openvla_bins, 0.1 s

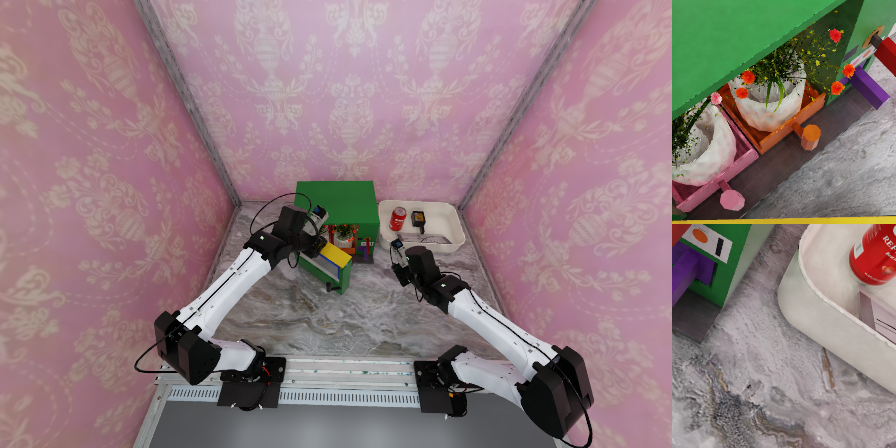R 229 132 811, -10 -17 98, 86 -52 -1, 49. L -58 50 766, 44 0 90, 79 47 -39, 50. Camera 889, 0 -63 -78

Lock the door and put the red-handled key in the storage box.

128 128 128 128 128 128 138 128 129 130 127 127 128 104
